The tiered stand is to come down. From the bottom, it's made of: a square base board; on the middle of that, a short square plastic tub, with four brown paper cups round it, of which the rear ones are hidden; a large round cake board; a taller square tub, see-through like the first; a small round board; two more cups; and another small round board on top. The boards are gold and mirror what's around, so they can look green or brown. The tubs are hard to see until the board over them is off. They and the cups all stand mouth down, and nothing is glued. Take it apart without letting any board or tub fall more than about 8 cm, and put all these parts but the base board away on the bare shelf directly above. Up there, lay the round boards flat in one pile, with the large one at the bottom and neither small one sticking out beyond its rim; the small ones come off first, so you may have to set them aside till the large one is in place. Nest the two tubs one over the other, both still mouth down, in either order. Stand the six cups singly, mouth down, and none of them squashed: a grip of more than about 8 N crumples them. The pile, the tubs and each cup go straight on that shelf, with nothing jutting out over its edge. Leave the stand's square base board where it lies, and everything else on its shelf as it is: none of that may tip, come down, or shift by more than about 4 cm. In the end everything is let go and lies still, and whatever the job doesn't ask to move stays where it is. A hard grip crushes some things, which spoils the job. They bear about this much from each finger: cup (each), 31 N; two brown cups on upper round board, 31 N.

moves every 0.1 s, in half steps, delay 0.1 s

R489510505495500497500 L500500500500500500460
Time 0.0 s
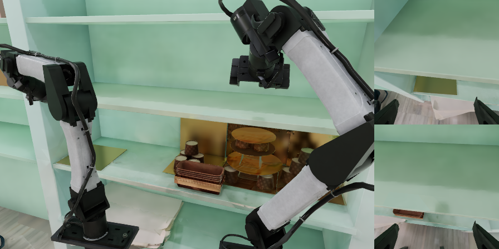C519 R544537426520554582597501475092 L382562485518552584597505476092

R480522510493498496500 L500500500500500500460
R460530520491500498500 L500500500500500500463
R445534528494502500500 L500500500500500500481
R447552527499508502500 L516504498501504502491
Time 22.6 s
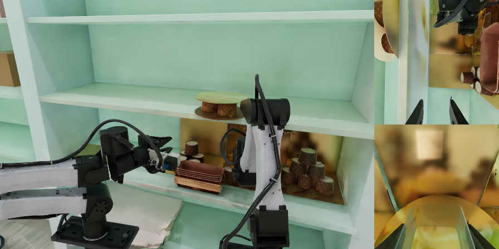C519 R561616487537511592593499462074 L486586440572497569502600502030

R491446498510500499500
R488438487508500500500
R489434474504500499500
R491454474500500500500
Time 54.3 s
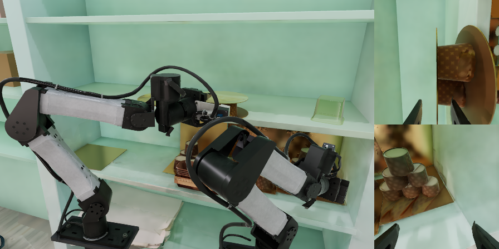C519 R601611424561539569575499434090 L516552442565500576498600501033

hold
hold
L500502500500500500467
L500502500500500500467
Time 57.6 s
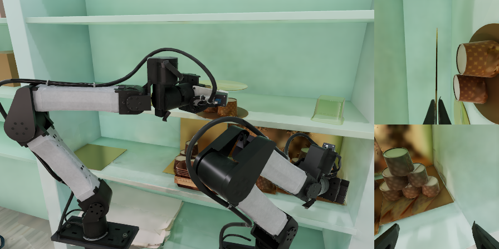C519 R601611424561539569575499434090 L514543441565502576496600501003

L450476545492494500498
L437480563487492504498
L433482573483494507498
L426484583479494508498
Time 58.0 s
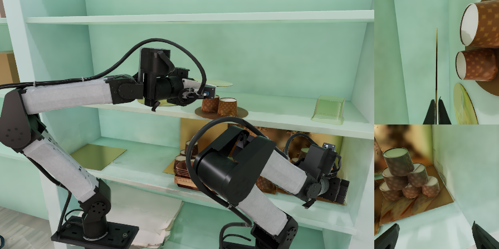C519 R601611424561539569575499434090 L502541452557511581490599493003

L426484585477496508498
L426482585477500506498
L431488586479504506498
L436506584483510505498
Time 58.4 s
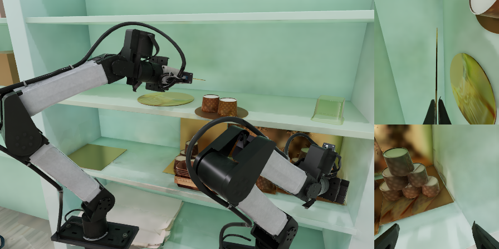C519 R601611424561539569575499434090 L483537469545525586487597479003

L442520581487514504498
L455514554502522501498
L465500531515528496498
L486516508527534492498
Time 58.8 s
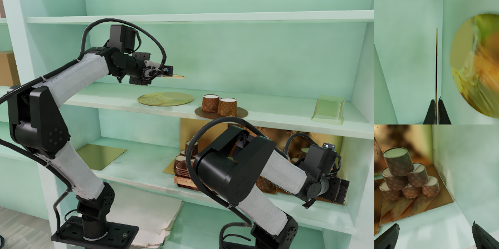C519 R601611424561539569575499434090 L469535482544522587490598481003

L498554499524536491498
L511592503513538494498
L514612513505536496498
L523602516487530506498
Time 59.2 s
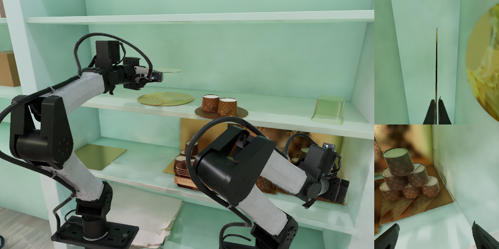C519 R601611424561539569575499434090 L466539484555502583496600500003

L532586516473522516498
L528572517472516518498
L516552518478510519498
L513528509489508513498
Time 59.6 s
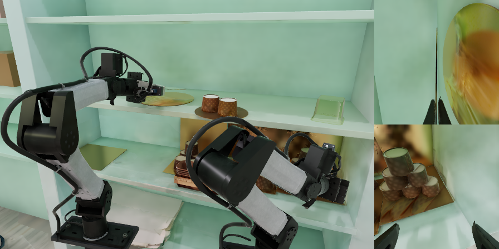C519 R601611424561539569575499434090 L469553487560521577489598482003

L512512505498508509498
L509504502504506505498
L507504502501506504498
L505506503501506504498
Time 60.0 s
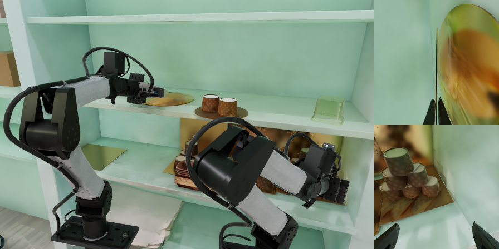C519 R601611424561539569575499434090 L469554487560524576486597481003

L505506503
L504506501
L504502501
hold
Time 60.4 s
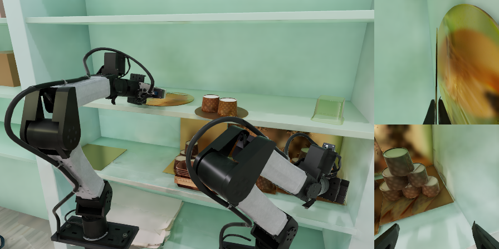C519 R601611424561539569575499434090 L470555487561524575484597482003

hold
hold
hold
hold
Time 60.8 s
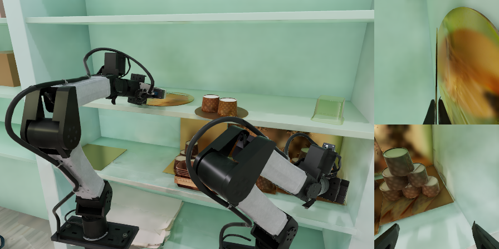C519 R601611424561539569575499434090 L470555487562524575484597482003

hold
hold
L498500501500498500525
L498500501500498500525
L498502501500498500516
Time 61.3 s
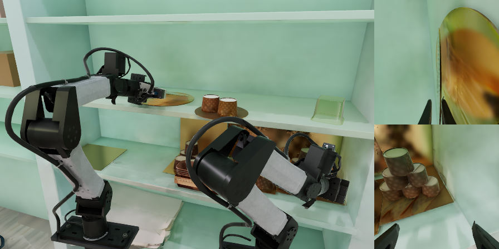C519 R601611424561539569575499434090 L470555487562524575484597482026

hold
hold
hold
L501506502490498507500
L501508504480498516500
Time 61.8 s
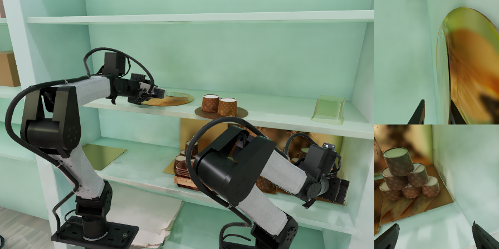C519 R601611424561539569575499434090 L470555487562526574484596479026

L502508506470498527500
L504508505468500534500
L497508505469500538500
L489508505469500538500
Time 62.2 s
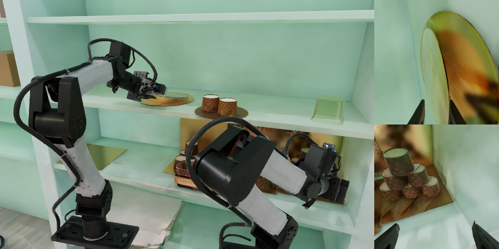C519 R601611424561539569575499434090 L470558486555553564470585456026

L473500487478500531500
L463492471486500525500
L458496454489502520500
L459504451490504515500
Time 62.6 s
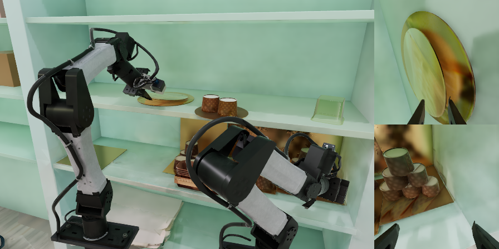C519 R601611424561539569575499434090 L466558481547569555459572445026

L462488461508502500500
L469458469529502486500
L483456468530506481500
L499476467520510482500
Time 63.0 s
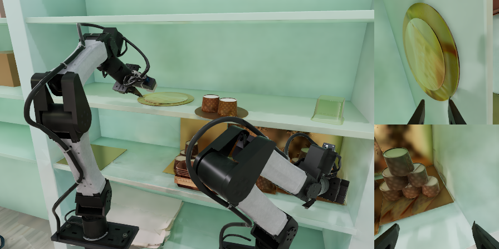C519 R601611424561539569575499434090 L459551476547560565462580454026

L510504483504510486500
L510522491495508491500
L507524496493506496500
L505522496493504498500
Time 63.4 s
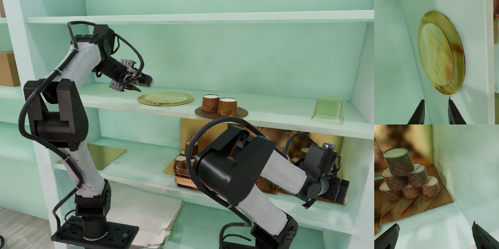C519 R601611424561539569575499434090 L460549475551555566464584459026

L503520497493504498500
L503520497493504498500
L503518497495504497500
L501512498
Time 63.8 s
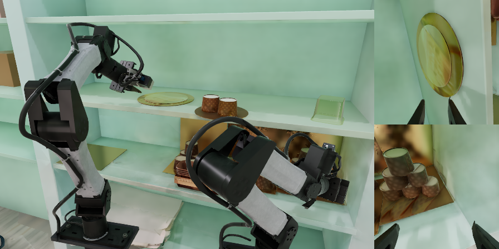C519 R601611424561539569575499434090 L460550474553555565465583457026

L501506498
hold
hold
hold
